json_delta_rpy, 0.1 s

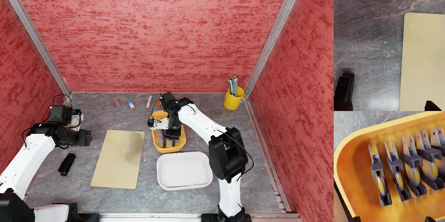R 362 -86 126, 18 11 -98, 98 -8 17, 57. L 297 306 171, 42 0 -91, -1 -100 0, 69. Camera -128 -62 888, 63 0 -77, 0 -100 0

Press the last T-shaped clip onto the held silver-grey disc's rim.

{"right": {"position": {"x": 2.9, "y": -2.6, "z": 9.1}, "rotation": {"roll": 3.3, "pitch": 0.3, "yaw": -9.5}, "grip": 0.73}}
